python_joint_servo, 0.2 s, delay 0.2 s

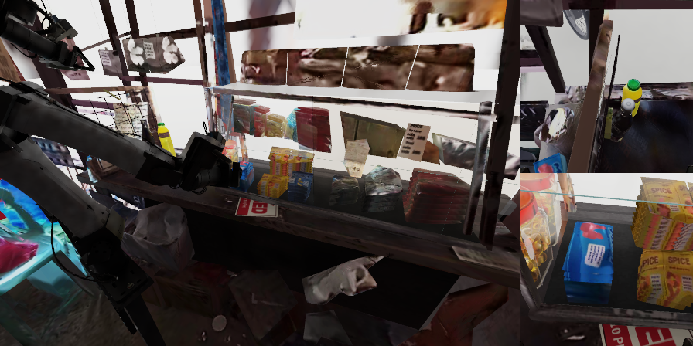R joints -33 71 32 5 -44 -30, 337 -308 156, 88 26 -40, 32 -94 9, 92. L joints 3 65 107 -76 -9 -7, 248 270 434, 80 21 -56, 25 -97 1, 92. Camera -56 -716 469, 71 50 -50, 58 -82 -1
right.servo_j([-0.573, 1.243, 0.560, 0.095, -0.773, -0.531])
right.gripper.move(0.092)
left.servo_j([0.054, 1.135, 1.865, -1.328, -0.164, -0.120])
left.gripper.move(0.092)

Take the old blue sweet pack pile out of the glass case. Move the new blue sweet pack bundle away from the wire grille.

right.servo_j([-0.583, 1.698, 0.434, 0.796, -0.968, -0.433])
left.servo_j([0.559, 1.103, 1.850, -1.334, 0.242, 0.172])
